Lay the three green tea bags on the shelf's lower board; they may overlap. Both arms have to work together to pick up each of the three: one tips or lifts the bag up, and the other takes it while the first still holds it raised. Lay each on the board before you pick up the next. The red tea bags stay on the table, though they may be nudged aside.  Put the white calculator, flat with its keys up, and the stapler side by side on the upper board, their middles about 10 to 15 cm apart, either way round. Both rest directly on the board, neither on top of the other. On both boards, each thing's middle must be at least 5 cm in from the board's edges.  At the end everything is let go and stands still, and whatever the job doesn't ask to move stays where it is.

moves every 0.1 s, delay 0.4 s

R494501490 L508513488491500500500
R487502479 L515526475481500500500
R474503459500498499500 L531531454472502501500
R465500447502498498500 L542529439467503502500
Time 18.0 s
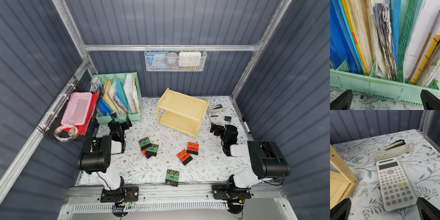C551 R591701382505538593599511491088 L421691385477518596596489525088

R459496441504497499500 L548527430465504502500
R458495442505498499500 L546530426463503503500
R447492454507494501500 L543534424462501504500
R437492465508490502500 L541532424462500505500
R434499488505487500500 L541522429465500504500
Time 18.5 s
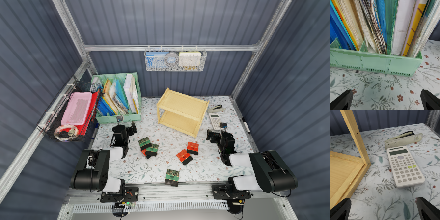C551 R580703367498538592600508498088 L434695373483538591598494521088

R435501507505485500500 L540514431467500504500
R452497522505491501500 L541513432468500504500
R460488526507493504500 L542514432468500504500
R473480518508495506500 L542516431467501505500
R484484510506496504500 L544515431467502504500
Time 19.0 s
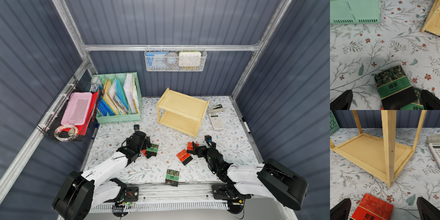C551 R552705349477536590597504524088 L461702348495571570600500507088

R491487504504497503500 L547513431467503503500
R493489504504498502500 L549512431467503503500
R494490504503499502500 L547510434468504503500
R494490504503499502500 L546509438470504504500
R495491503503499502500 L532506453478503504500
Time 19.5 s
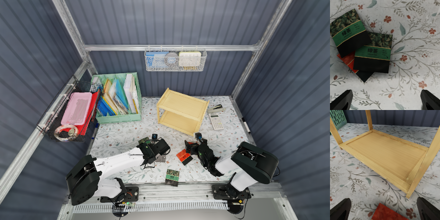C551 R542707355471535589596503529088 L486707325500592539600502494088

R497493502 L519504467484502504500
R498496501 L505501479490500504500
R499498501 L501499487493500504500
L498498491496500504500
L497498493497500504500
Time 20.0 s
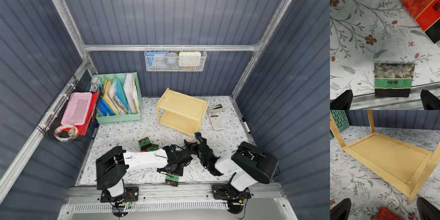C551 R541705355470533590595503531088 L508711305503600507599498484088

L495498494498500504500
L495498496498500504500
L494499496498500504500
L494499496498500504500
L495499497499500504500
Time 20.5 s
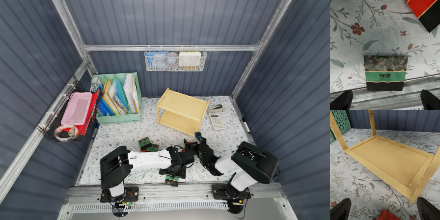C551 R540704356469531590595504531088 L511712302503600501599497484088

L496499497
L498500499
hold
hold
hold
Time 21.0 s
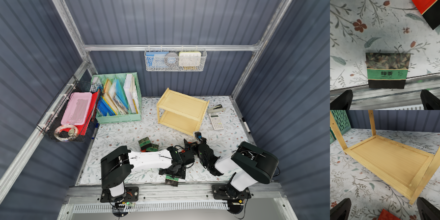C551 R540704356469531590595504531088 L510712301500600499599499484088

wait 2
L505511503501502497500
L511522505501504495500
L508529504501503496500
L504531502500502498500
L501526501
